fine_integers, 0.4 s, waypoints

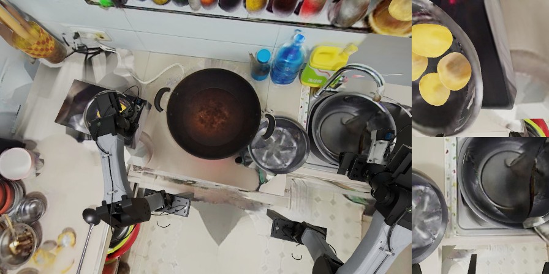R 280 -329 313, 50 -1 -87, 0 -100 1, 92. L 270 458 200, 17 34 -93, -35 -86 -38, 45. Camera 131 29 1042, 17 13 -98, 20 -97 -10
27958,-32851,31337,30287,-8,8048,9220,26999,45826,20044,-27120,5375,-1499,4451

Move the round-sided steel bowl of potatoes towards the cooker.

27960,-32851,31340,30286,-8,8051,9220,27302,48013,14852,-26900,5719,-1048,4403
